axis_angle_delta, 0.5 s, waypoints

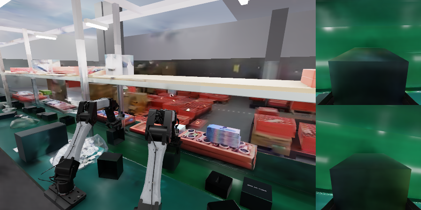R 462 -81 102, 24 2 -97, 11 -99 0, 75. L 487 411 114, 26 -1 -97, -7 -100 -1, 75. Camera -316 -467 593, 83 51 -24, 53 -85 0

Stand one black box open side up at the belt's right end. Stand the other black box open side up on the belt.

right position: 0.0 0.0 0.3; rotation: 0.33 -0.95 0.01 0.1; gripper: 7.2
left position: -0.1 0.0 -0.7; rotation: -0.66 0.75 -0.01 1.1; gripper: 7.2
